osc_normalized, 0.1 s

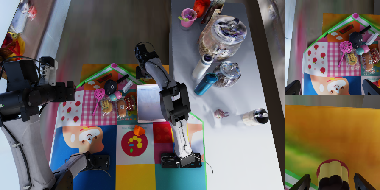R 459 -67 23, 16 -1 -99, 0 -100 1, 66. L 276 266 310, 50 -2 -87, -1 -100 2, 92. Camera 43 -26 889, 33 -2 -94, -2 -100 1

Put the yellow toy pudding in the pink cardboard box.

[0.000, 0.000, 0.000, 0.000, 0.000, 0.000, -0.35, 0.000, 0.000, 0.000, 0.000, 0.000, 0.000, -1.00]
